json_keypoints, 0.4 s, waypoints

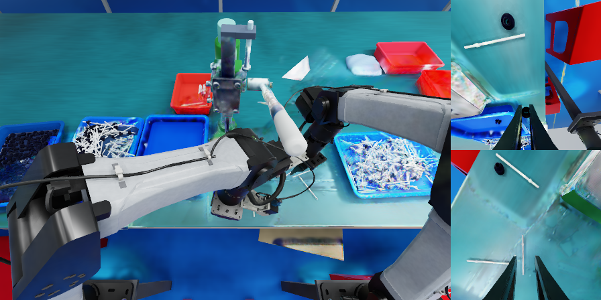R 314 -180 39, -15 27 -95, 82 57 3, 29. L 202 10 60, 0 20 -98, -98 17 4, 13. Camera 51 1 580, 51 0 -86, 0 -100 0
{"right": {"points": [331.8, -212.7, 153.1, 293.9, -194.4, 38.1, 333.6, -166.5, 39.7]}, "left": {"points": [202.4, -14.1, 177.7, 185.9, 13.2, 60.9, 218.2, 7.5, 59.6]}}

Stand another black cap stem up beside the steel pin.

{"right": {"points": [330.1, -213.2, 152.3, 289.7, -193.2, 38.4, 330.2, -164.7, 39.8]}, "left": {"points": [150.9, -94.9, 148.4, 191.6, -34.9, 52.3, 207.0, -47.7, 53.0]}}
